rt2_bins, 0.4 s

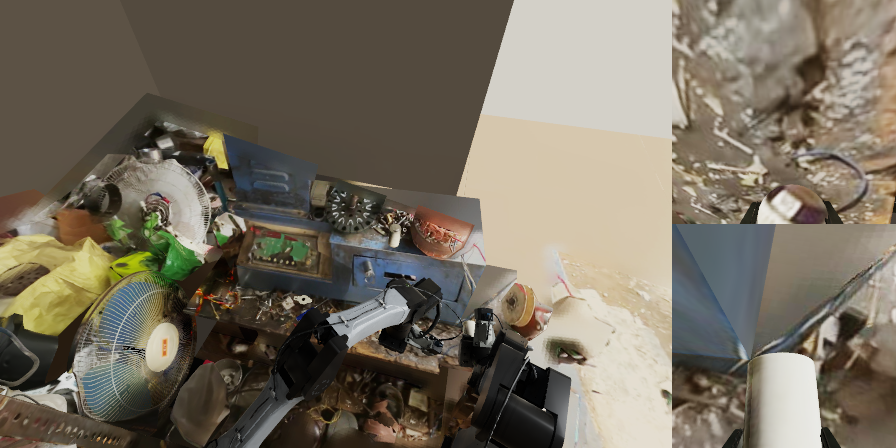R 294 -358 22, 77 -9 -63, -12 -99 -1, 36. L 300 -150 17, 11 5 -99, -91 42 -8, 29. Camera -102 -25 902, 68 1 -73, -2 -100 -3

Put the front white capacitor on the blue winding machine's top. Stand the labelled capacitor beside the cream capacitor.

0 117 136 175 130 105 151 255 122 121 161 93 131 139 255
